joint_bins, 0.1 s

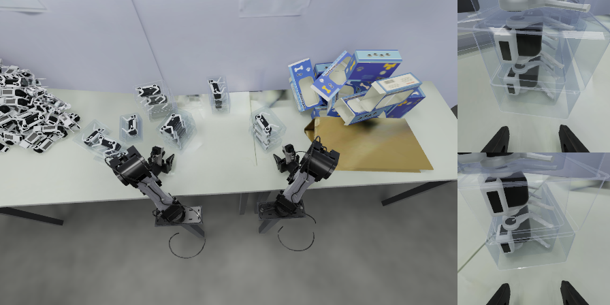R joints -39 102 5 58 -56 -35, 272 -266 36, 87 36 -34, 39 -92 0, 53. L joints 39 107 15 58 58 30, 303 297 40, 86 -39 -32, -41 -91 1, 52. Camera -194 -6 987, 46 0 -89, -6 -100 -2

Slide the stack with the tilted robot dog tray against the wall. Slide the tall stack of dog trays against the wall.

128 129 127 130 128 129 144 128 128 128 128 128 128 147
